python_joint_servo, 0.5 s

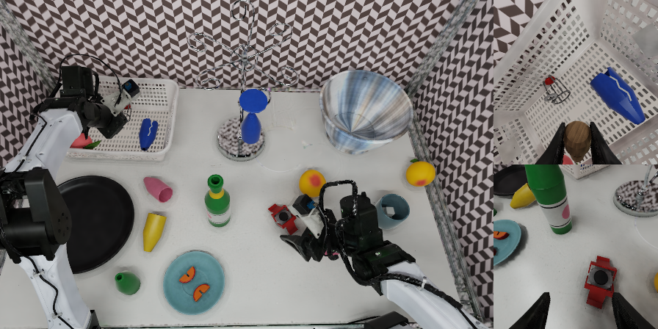R joints 18 63 25 -5 -30 -22, 248 -135 91, 44 67 -60, 81 -58 -5, 68. L joints 4 123 103 -35 12 49, 551 314 105, 56 -16 -81, -65 -69 -31, 28. Camera -12 4 851, 49 -4 -87, -2 -100 3
right.servo_j([0.317, 1.097, 0.428, -0.083, -0.522, -0.385])
right.gripper.move(0.068)
left.servo_j([0.074, 2.150, 1.805, -0.619, 0.203, 0.854])
left.gripper.move(0.028)

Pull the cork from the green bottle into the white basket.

right.servo_j([0.471, 1.082, 0.390, -0.053, -0.136, -0.126])
left.servo_j([0.078, 2.188, 1.786, -0.598, 0.221, 0.856])
left.gripper.move(0.052)
